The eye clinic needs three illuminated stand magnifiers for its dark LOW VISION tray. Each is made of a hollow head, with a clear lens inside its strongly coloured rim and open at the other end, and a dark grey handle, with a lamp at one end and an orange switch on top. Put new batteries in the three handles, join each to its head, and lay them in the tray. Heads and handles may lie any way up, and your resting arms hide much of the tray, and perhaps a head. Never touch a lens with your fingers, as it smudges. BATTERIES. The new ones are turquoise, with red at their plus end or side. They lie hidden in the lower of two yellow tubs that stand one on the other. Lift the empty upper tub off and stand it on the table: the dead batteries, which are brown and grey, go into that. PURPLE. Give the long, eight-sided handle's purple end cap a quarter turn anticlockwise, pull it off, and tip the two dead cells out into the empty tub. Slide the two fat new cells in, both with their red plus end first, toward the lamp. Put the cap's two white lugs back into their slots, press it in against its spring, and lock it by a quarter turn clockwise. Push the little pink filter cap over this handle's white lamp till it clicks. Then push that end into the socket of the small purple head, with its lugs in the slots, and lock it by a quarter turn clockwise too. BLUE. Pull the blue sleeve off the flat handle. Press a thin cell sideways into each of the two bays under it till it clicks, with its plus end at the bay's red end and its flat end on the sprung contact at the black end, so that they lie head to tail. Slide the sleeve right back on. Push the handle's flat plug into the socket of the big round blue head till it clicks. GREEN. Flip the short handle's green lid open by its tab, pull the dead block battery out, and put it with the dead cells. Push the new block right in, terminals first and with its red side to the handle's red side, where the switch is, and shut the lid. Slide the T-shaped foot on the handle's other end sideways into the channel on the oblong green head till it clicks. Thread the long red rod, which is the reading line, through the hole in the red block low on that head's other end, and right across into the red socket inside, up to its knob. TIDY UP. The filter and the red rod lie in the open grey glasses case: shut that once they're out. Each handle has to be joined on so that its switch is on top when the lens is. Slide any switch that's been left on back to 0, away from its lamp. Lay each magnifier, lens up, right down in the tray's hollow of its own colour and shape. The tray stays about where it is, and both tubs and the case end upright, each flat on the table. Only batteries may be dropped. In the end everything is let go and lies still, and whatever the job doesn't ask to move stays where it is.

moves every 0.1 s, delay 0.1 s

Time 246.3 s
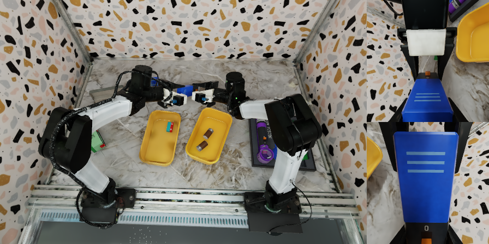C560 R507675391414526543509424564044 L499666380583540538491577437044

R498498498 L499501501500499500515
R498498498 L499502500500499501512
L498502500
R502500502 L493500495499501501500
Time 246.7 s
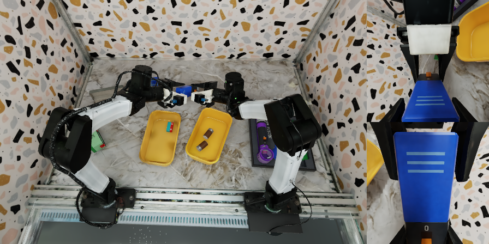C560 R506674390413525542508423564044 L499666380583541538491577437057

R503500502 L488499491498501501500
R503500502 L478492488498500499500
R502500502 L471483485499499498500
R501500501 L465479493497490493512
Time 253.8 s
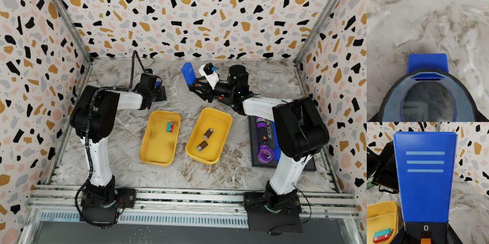C560 R507665390411521540543509590044 L466702410513570570598481501076

R503489500455509523490 L541429447496507447490
R503488500456509524490 L540431446496507447490
R503489500457509524490 L543430449497508447490
R504490500457509524490 L545427451498508446490
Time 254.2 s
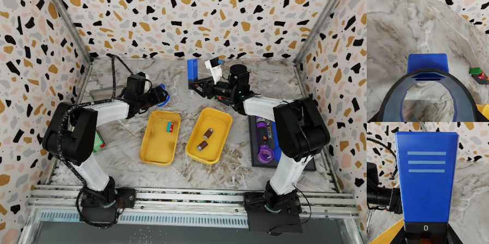C560 R507663390411518541544556571044 L473686392546562564579439502076

R505493499456509523490 L549423455500508446490
R505494498456509523490 L551420457502508445490
R505495498456509523490 L553420456503509445490
R504496498457509522490 L551419454504510444490
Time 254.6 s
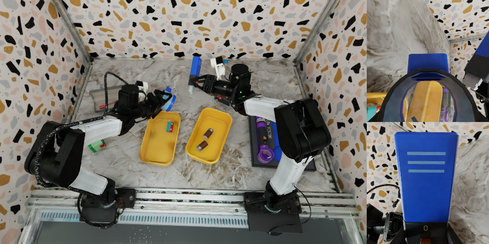C560 R507660390411515543532588536044 L484674377571539559543410507076

R504496498461508520490 L545426455503509449490
R503496498466508518490 L541431457503509453490
R503497498476506513490 L531445469504507465490
R503498499485505509490 L522461481503505476490
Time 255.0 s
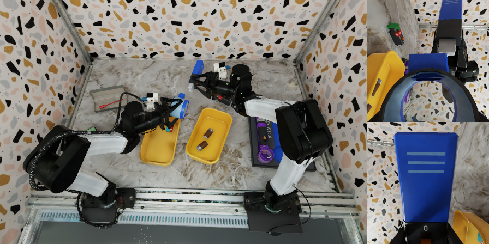C560 R508659389411514544515599498044 L498664362586510551505401512076

R503499500494503504490 L512475498503502486490
R502500500 L508481508503501492490
R502501500 L507482512504501494490
R502501500503501500490 L507478513505500494490
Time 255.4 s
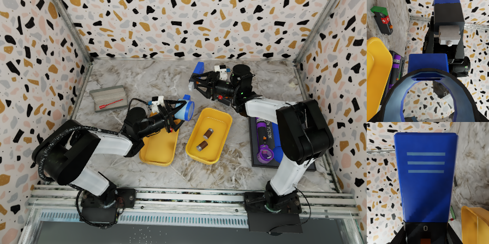C560 R508659389411514544509599488044 L501664360587504549495401516076

R502501500503501500490 L507473509507501494490
L504472505507501494490
L503472503507501494490
L503473503507501494490
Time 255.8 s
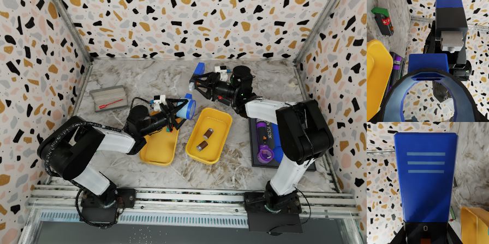C560 R508659389412513545509599488044 L503664362587504549495401517076

L503474503507501494490
L503473503507501494490
L502477502506501495490
L501484501504500497490
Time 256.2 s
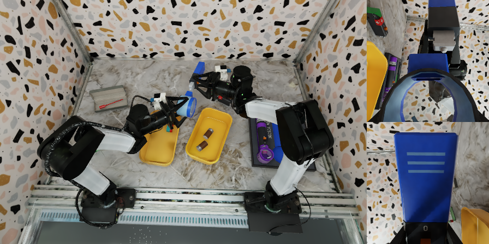C560 R508659389412513545509599490044 L503660363587500549492401513076

L500492499
L500495498
L500495498
L500496498
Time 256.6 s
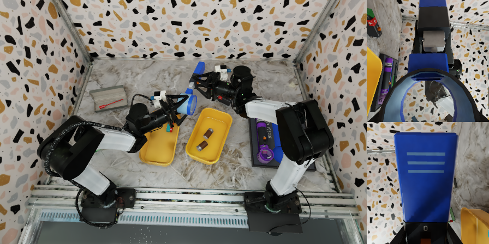C560 R508659389412513545509599490044 L503658363587497549491401512076

L500497499
hold
hold
hold
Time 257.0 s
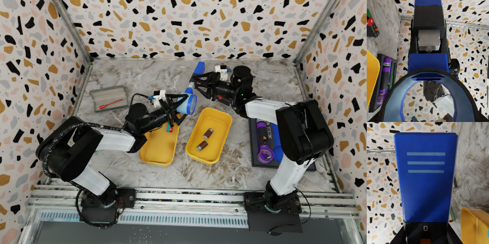C560 R508659389412513545509599490044 L503657363587496549490401511076

L501500502500501499490
L501499504
L501499507
L501501510
L501505509
L501509508
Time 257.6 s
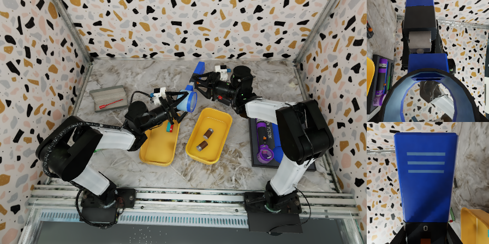C560 R508659389412513545509599490044 L504655365587494548488401509076

L501511507
L501510507
L501509506
L501508504
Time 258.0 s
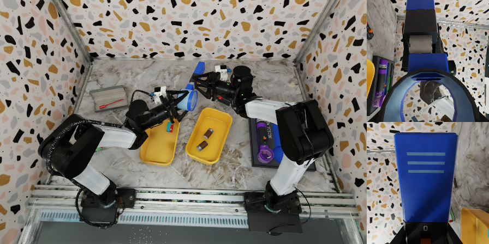C560 R508659389412513545509599490044 L504655366587494548488401509076

L500509503
L500509503
L500508503
L500505502
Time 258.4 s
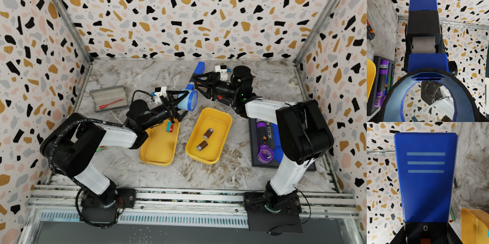C560 R508659389412513545509599490044 L504656366588495548489401510076

hold
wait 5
L500500501
hold
L501500503
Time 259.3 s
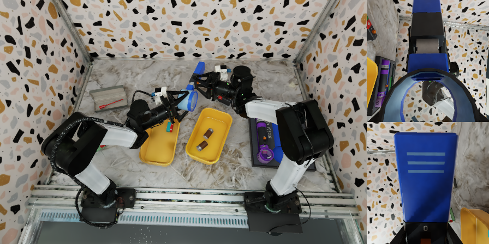C560 R508659389412513545509599490044 L504657367588495548489401511076

L502501505
R499500499 L502502507
R499500498 L502501508
R498500498 L502501506
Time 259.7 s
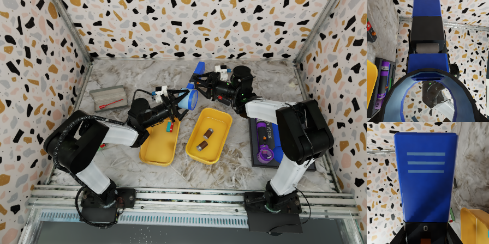C560 R508659389412513545509599490044 L505657369587495548489401511076

R498500497500498500490 L501500506499499500490
R497499496499497501490 L500500507
R497500494499496501490 L500501509499498500490
R495500492499495501490 L499501509499497500490
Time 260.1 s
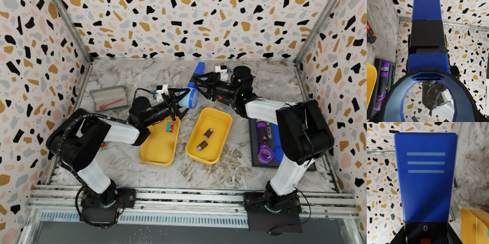C560 R508659389412513545509599490044 L505657370588495548489401511076

R492500489499493501490 L498501509499496500490
R490500486499492501490 L496501509499495500490
R489500484498491501490 L495501511499494500490
R487500481498489501490 L495502513499494500490
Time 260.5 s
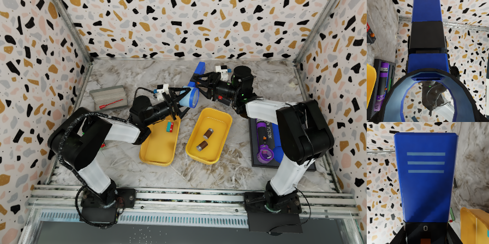C560 R508659389411513545509599490044 L506657371588495548489401511076

R488500483498490501490 L494502512498494500490
R487500481498490501490 L494502513498493500490
R485500479498488501490 L493502515498492500490
R484500476498487501490 L492502516498492501490
R482500474498486501490 L491502518498491501490
R481500471498484502490 L491503519498490501490
R480500470498483502490 L490503520498490501490
R478500467497482502490 L490503521498489501490
R476500464497480502490 L489503523498488501490
R500500500500500500490 L500500500500500500490
hold
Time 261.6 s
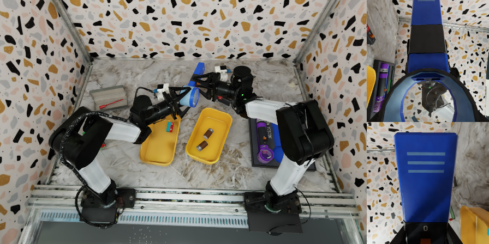C560 R508659388411513544509599490044 L506657371588495548488401511076

R498500498
R498500497
R498500497 L499500501500499500515
R498500498 L499500501500499500515
R498500498 L499500500500500500512
R498498499
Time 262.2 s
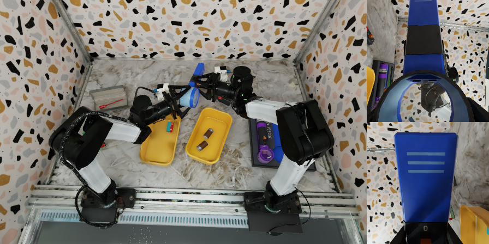C560 R508660388411513543509599489044 L506657371588494548488401510089

R499498500 L496502496
R500498501 L492502491499502500500
R500498501 L482504483
R500498501 L472505475499503501500
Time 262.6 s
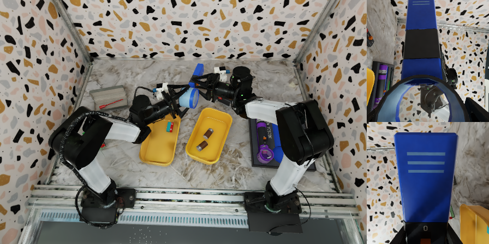C560 R508660388411513543510599489044 L504657372587494549488401510089

R501501500500500499490 L467503471
R501504499500499498490 L468499471501502500500
R510514492498497492490 L477500477
R520524486495495486490 L486503482500502500500
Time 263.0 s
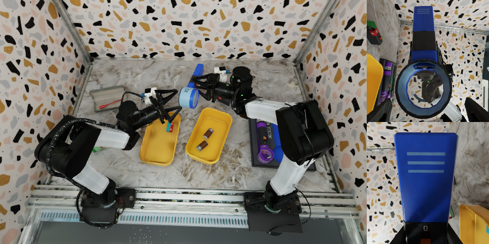C560 R508660387411514542511599489044 L493658367586494550488401510089

R540531473493492478490 L494504489
R557536465492491473490 L497504491
R570537459492490469490 L498504492
R572536455491489467490 L499504492
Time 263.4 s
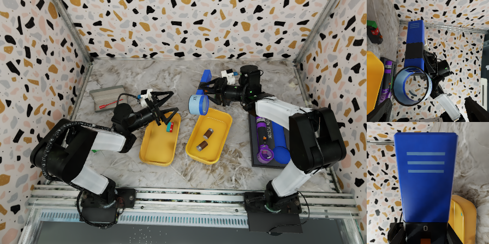C560 R519665381413532538530595487044 L491657365587493550487401510089

R571534455491487467490 L499504492
R570527457492487467490 L499505493
R572526459492487467490 L499505493
R573526458491488466490 L499504494
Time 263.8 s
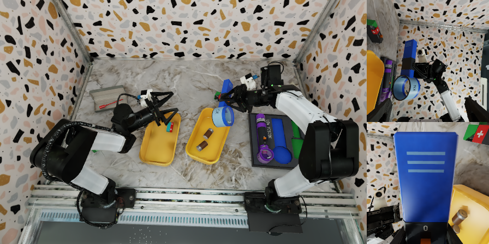C560 R541672372426559532558580487044 L491658365587494549487401510089

R574526458490489466490 L500501496
R574526458490489466490
R575524459490490467490
R575522461490490468490 L500502500
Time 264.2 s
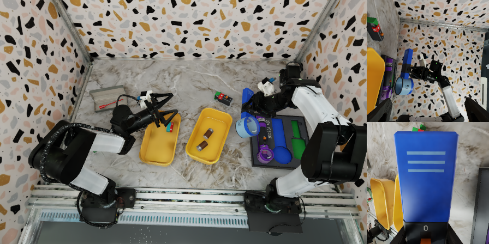C560 R564678365448581526582556489044 L490658363587494548487401510089

R574521463490491471490 L500502500
R573521465490492473490 L500502500
R567523467490494478490 L500502500
R561526469490496482490 L500502500
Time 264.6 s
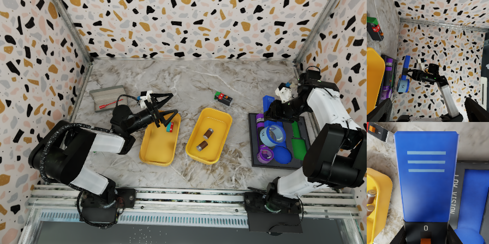C560 R587682359473593524595529493044 L490658363587494548487401510089

R543533472489498489490 L500502500
R528537477490499494490
R511539480490500499490
R502541481489500502490
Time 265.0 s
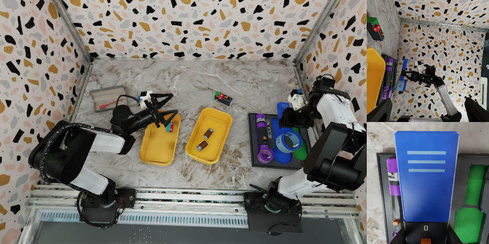C560 R601689355486596523599516493044 L490658363587494548488401511089

R498536479487501504490
R496530478486501504490
R496521479487501504490
R497517479488502504490
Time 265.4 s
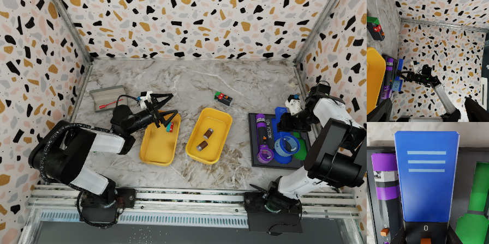C560 R601695354486597522599516494044 L490658363587494548488401511089

R496516479487502504490
R496516478487502504490
R496516478487502504490
R496516477487502504490
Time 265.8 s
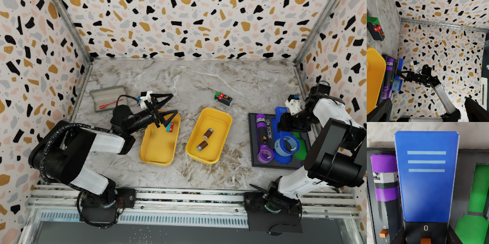C560 R602695354486597522599515494044 L490658363587494548488401511089

R496515478488502504490
R497509482490501503490
R497504488493501502490
R497501493496500501490
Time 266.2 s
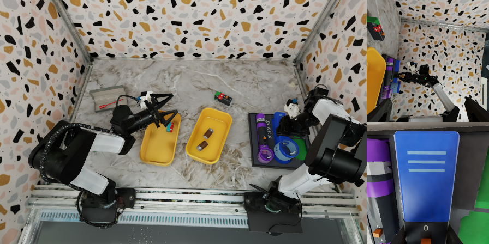C560 R601699350484598514598517491044 L490658363587494548488401511089

R499499497
hold
hold
R500498502
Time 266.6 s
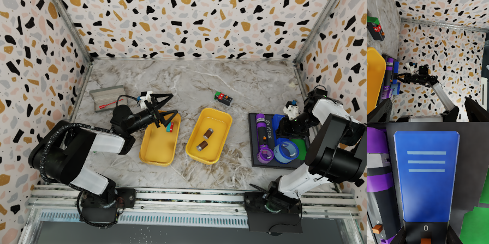C560 R600700348483598511598518491044 L490658363587494548488401511089

R500498502
R500498503
R500498503
R500498503
R501499503
R501499502
R501499502
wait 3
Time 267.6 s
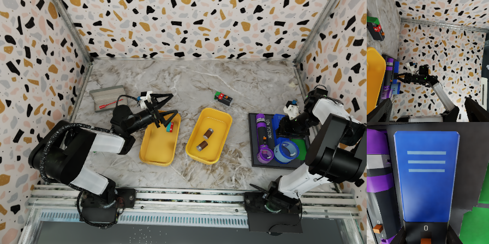C560 R601699349483598512598518491044 L490658363587494548488401511089

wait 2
R500501502501500500490
R500501503
R501502505503500500490
R502504506503501500490
R501506506
R500508504
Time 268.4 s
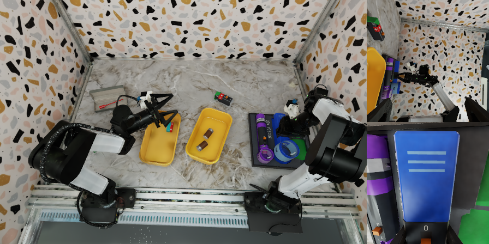C560 R601699350484598513598517491044 L490658363587494548488401511089

R501510501
R502511499500500500490
R504511498500500497490
R506511496499501495490
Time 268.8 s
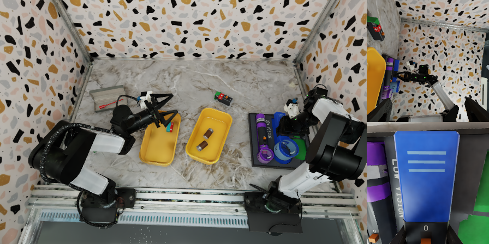C560 R602700351485598515598517491044 L490658363587494548488401511089

R506511495499502491490
R505512496499502487490
R502513495499501486490
R500513494499500487490
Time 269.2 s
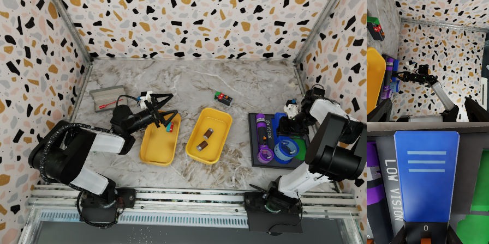C560 R603701351491599514599510490044 L490658363587494548488401511089

R499513494499500492490
R497513493499500495490
R498512493
R498512493
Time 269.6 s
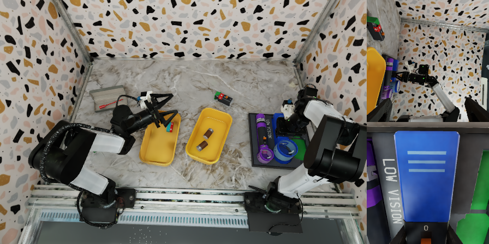C560 R602702351499599513600502491044 L490658363587494548488401511089

R498512493
R498512493
R498512493
R498512493
R498512493
R498512493
R498510492498500500490
R498509491497501501490
R498506492498500502490
R498503492498500502490
R496500493498500504490
R496498494499499505490
R496498494500499507490
R497498495500499508490
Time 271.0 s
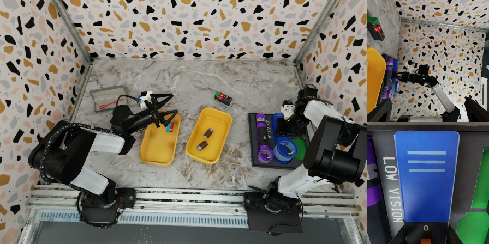C560 R602702351498599513600503491044 L490658363587494548488401511089

R498498497501499507490
R499498499501499505490
R499498500502499503490
R499499501
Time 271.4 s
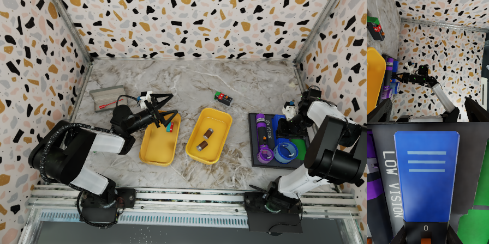C560 R602702349493599512599508490044 L490658363587494548488401511089

R499499501
hold
hold
hold
hold
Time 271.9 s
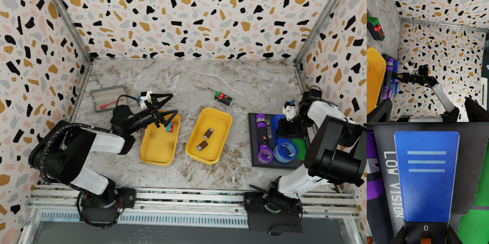C560 R602702349492599513599509490044 L490658363587494548488401511089

hold
hold
hold
hold
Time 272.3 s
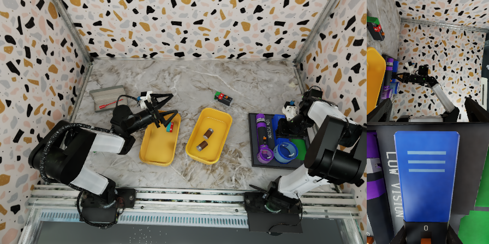C560 R601702349491599513599510491044 L490658363587494548488401511089

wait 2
R500501500
R501502500
R502503500
R502504501500500498490
R502505501500500497490
R501507501500500495490
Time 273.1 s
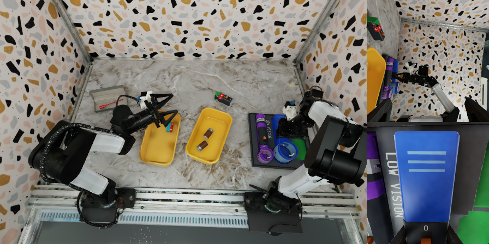C560 R602702350491599514599510491044 L490658363587494548488401511089

R502509501500501493490
R502509501500501492490
R501508501500501492490
R500506501500501493490
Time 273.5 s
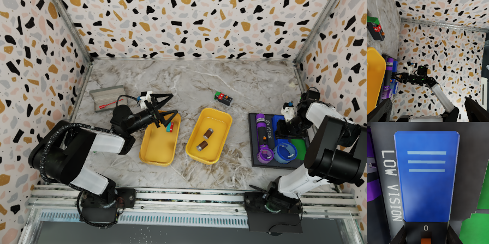C560 R601704349494599513599507492044 L490658363587494548488401511089

R500505500499501495490
R501503500499501496490
R502502500499501496490
R501502499499501497490
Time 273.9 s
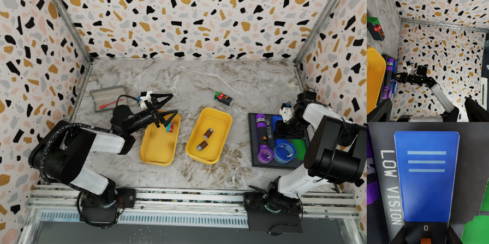C560 R601705350497599513600504492044 L490658363587494548488401511089

R501502499499501497490
R501502499499502497490
R501502499
R501502499
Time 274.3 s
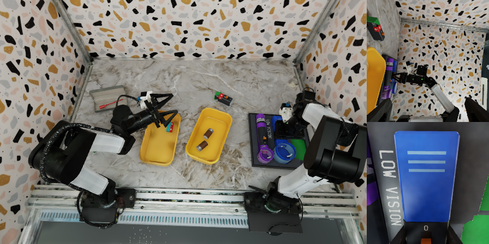C560 R601705350498599513600503492044 L490658363587494548488401511089

hold
hold
hold
hold
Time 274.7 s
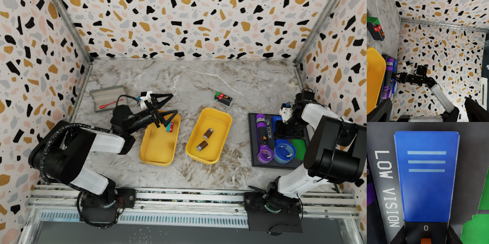C560 R601705349500599513600501490044 L490658363587494548488401511089

hold
R499500500500499500515
R499500500500499500515
R499500498500499501512
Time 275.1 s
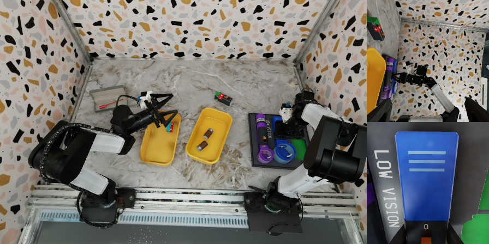C560 R601705350500599513600501490051 L490658363587494548488401511089

R499500496499499501500
R498495494498500501500
R498490492497500501500
R499483495
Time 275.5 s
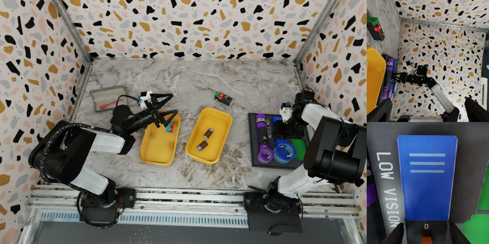C560 R601705350500599513600501491057 L490658363587494548488401511089

R500478498499500501500
R501479504502500500468
R502484506504500500468
R501490504504500500483
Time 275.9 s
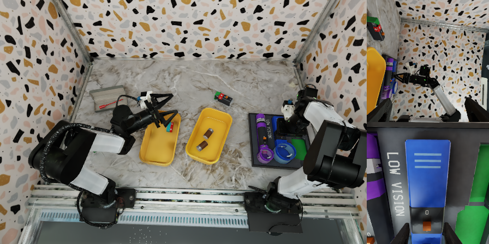C560 R601700350501599514600501491035 L490658363587494548488401511089

R501492504505501500500
R501496503504501500500
R501499501503501501500
R500505499
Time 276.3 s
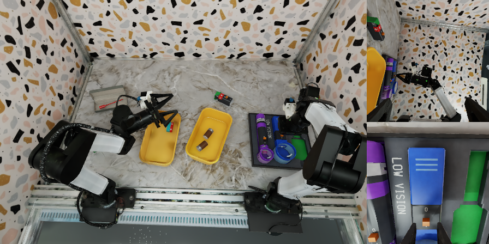C560 R602697351502598518600500491026 L490658363587494548488401511089

R499508498
R499507499
R499505500
R500505501
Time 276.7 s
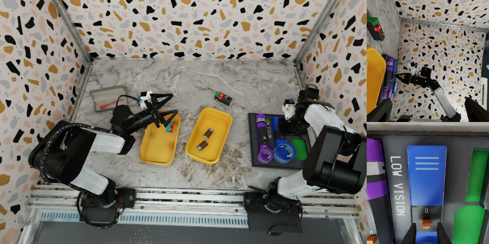C560 R601698350502598519600500491026 L490658363587494548488401511089

R500507500
R499509499
R498510497
R499509497
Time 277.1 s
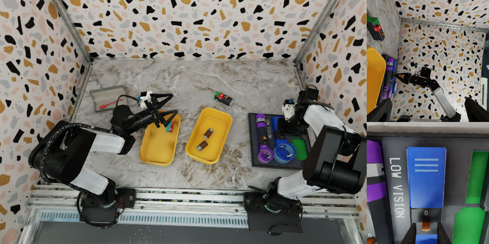C560 R602699350503598520600499491026 L490658363587494548488401511089

R499507498
R499505500
R499504500
R499504499
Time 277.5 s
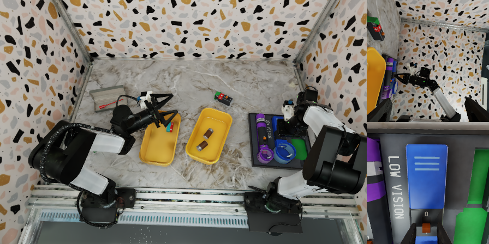C560 R601700350503598520600499491026 L490658363587494548488401511089

R499504499
R499504498
R500504498
R500502499
